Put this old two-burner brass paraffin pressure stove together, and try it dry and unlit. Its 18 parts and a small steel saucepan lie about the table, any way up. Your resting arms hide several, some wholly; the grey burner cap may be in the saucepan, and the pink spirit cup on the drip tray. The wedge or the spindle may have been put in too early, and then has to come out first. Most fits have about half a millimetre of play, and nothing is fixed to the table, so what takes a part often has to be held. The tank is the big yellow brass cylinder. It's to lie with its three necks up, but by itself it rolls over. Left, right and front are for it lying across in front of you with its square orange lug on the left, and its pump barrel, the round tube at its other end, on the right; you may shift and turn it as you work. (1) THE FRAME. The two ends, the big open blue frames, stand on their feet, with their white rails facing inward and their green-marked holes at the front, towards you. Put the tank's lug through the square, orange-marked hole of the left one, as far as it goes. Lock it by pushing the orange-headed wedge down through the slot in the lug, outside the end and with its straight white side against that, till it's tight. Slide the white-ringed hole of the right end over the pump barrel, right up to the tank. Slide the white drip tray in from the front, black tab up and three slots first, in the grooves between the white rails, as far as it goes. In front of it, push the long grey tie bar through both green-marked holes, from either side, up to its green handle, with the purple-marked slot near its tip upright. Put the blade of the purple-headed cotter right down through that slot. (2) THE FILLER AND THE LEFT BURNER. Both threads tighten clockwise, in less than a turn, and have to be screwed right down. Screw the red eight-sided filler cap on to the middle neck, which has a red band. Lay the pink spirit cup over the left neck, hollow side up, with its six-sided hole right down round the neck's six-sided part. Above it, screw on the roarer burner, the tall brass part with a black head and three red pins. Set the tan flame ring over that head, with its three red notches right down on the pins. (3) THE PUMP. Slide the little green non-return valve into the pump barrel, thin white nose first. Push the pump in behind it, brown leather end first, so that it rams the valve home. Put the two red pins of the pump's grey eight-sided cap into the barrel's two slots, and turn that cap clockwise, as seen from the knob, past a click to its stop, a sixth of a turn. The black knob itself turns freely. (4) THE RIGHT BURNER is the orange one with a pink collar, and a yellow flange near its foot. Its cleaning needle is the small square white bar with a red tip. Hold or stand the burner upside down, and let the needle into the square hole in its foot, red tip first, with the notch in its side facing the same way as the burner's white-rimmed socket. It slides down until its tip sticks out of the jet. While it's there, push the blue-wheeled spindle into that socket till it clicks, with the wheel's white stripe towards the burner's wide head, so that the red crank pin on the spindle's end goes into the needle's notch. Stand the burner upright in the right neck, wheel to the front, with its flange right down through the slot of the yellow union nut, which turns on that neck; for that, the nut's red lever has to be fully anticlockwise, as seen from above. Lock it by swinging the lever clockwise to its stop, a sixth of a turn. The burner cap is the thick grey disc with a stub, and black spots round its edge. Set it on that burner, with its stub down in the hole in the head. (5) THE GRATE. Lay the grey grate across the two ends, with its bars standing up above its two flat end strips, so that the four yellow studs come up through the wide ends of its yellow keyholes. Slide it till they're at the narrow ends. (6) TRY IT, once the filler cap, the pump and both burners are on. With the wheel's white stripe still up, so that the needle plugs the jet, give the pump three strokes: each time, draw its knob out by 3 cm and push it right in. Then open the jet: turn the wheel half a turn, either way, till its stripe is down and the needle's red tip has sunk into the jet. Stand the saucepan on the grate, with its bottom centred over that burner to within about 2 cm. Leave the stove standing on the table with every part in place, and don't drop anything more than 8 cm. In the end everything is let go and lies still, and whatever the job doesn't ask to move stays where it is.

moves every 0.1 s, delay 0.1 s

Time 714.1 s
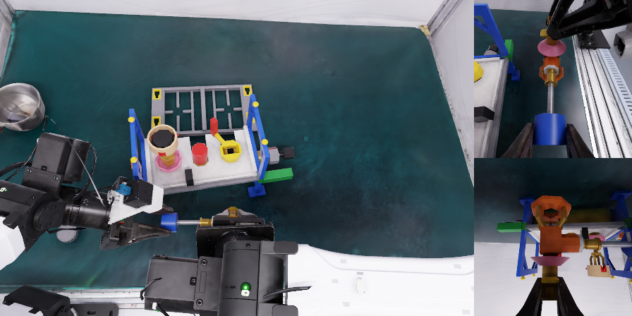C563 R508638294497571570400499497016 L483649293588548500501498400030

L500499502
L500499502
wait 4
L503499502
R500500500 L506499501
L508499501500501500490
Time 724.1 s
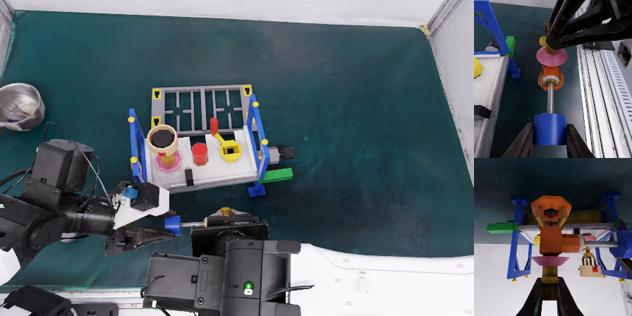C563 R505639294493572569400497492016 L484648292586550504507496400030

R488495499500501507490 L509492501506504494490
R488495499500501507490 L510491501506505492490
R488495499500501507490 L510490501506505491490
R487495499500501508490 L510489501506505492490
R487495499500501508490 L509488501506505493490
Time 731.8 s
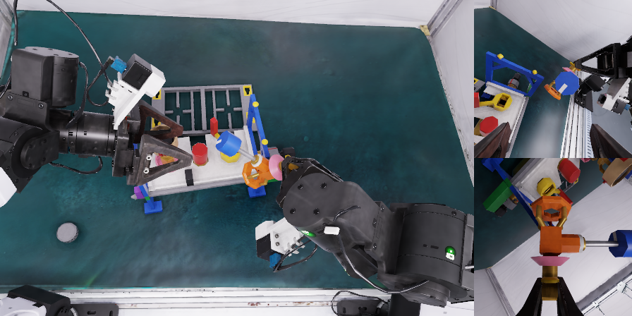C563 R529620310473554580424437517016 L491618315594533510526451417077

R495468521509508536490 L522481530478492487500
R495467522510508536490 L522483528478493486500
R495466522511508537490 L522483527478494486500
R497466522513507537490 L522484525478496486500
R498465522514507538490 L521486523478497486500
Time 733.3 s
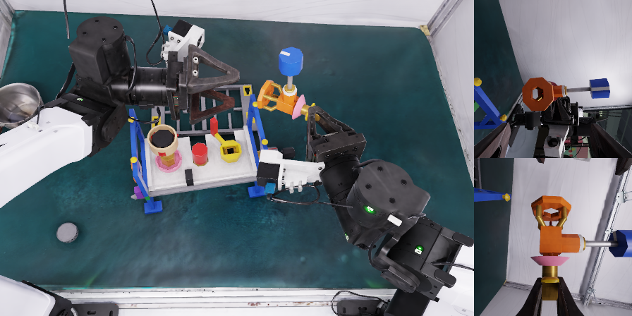C563 R538614328475508597488401506016 L508613335600504503504401487077

R496478498507497513490 L510488505492501494500
R497479498506497512490 L511489505490501494500
R498481498506497510490 L512491504490501495500
R499485499505498508490 L509492503494500496500
R500489499504499505490 L506492502497499497500
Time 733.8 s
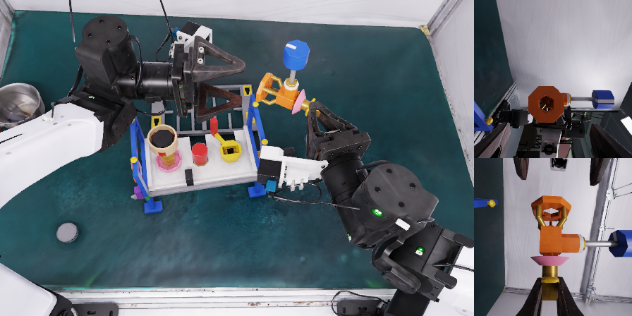C563 R537610328473502596497400501016 L511612337600499500499400500077

R500494500502500502490 L505493502500499497500
R500498501 L504495502
L504495502502499498500
L504497502
L504497502
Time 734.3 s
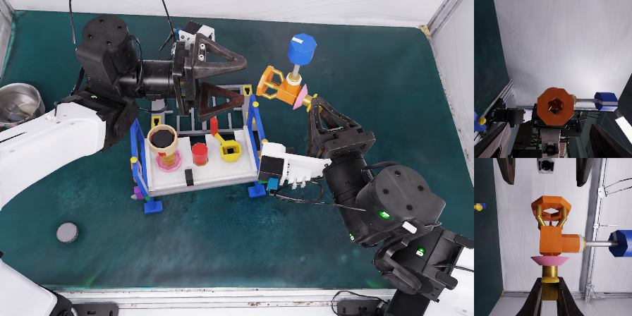C563 R537608328472498596501400499016 L511610337600498499498400502077

L503499502
L502499503
L500500503
L500500503
hold
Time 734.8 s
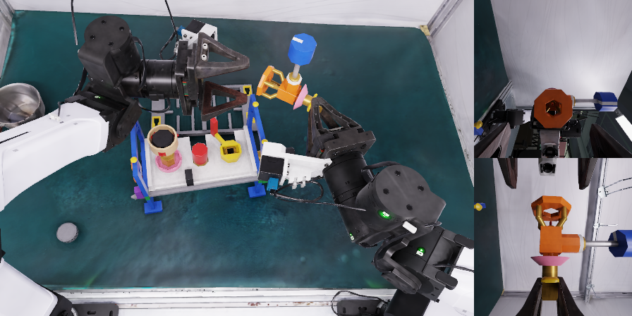C563 R537608328472498596501400499016 L512610337600497499497400501077

hold
hold
hold
hold
L507499499499498500500
L514498498498496500500
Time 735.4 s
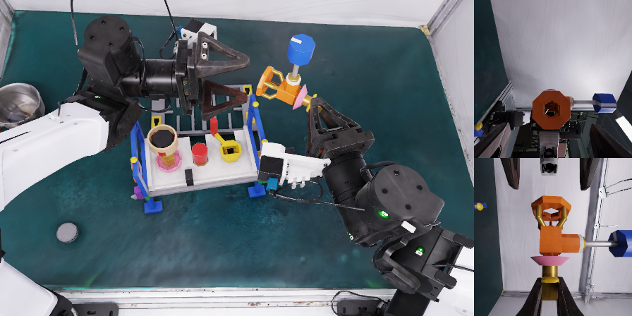C563 R537608328472499596500400499016 L513610337600497500497400501077

L513498498498496500500
L513498500499497500500
L511498502
L511498502
L511500502
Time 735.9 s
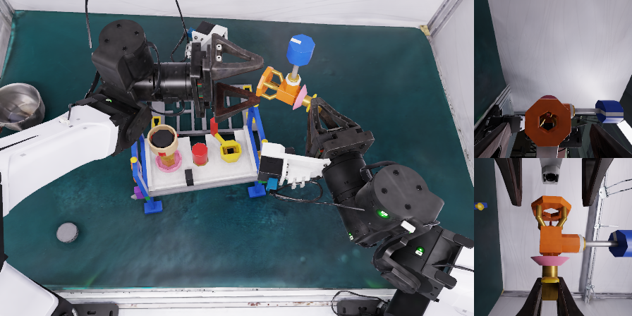C563 R537608328472499596500400499016 L518609336600496503496400501077

L508503502
L507503502
L507503502
L508502501
L508502501
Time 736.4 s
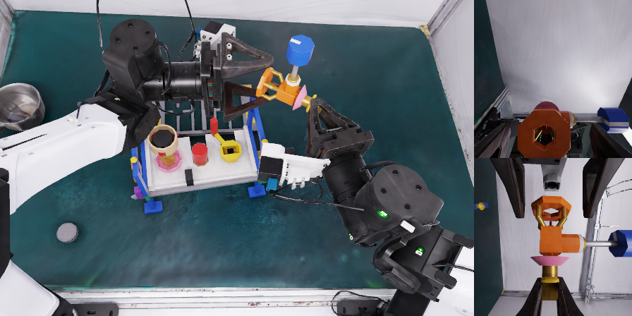C563 R537608328472499596500400499016 L521608337600496504496400501077

L506502501
L504502501499499501480
L502503501499499501480
L501503500500500501489
L500502500
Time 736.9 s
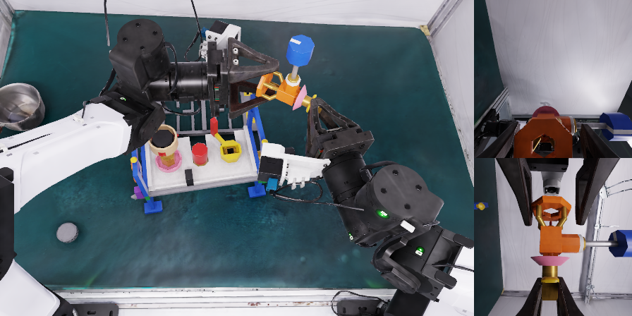C563 R537608328472499596500400499016 L523608337600496504496400502058

L500502500
hold
L500501500500500500495
L500501500500500500495
hold
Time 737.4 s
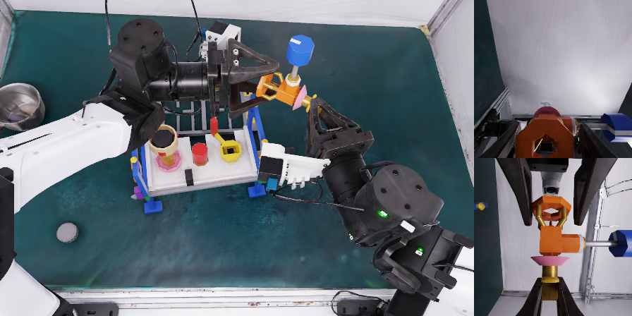C563 R537608328472499596500400499016 L523609337600497504496400502055

hold
hold
hold
L500501499500500500460
L500500499500500500460
L500499499501500500460
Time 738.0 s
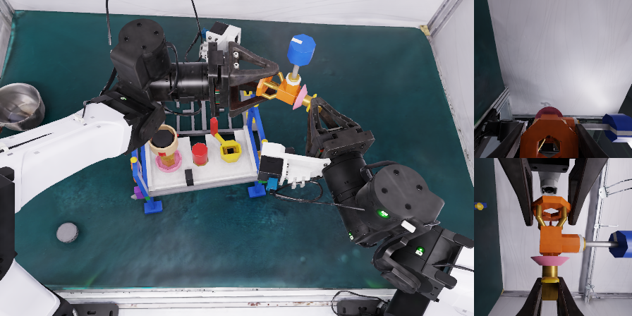C563 R537608328472499596500400499016 L523609337600497504497400503046

L500499499501500500460
L500499499500500500460
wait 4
R500500499500500500514
R500500500500500500511
R500500500500500500510
